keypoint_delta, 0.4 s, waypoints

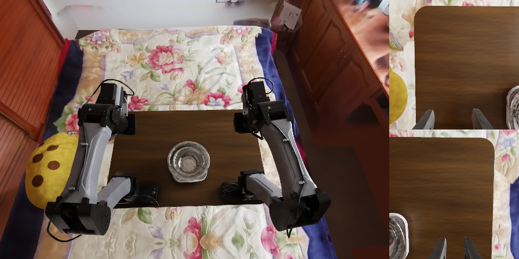R 190 687 398, -1 93 38, 100 0 3, 20. L -239 687 387, -1 93 38, 100 0 3, 40. Camera 890, 1 87 48, 100 -1 0

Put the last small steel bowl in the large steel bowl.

done
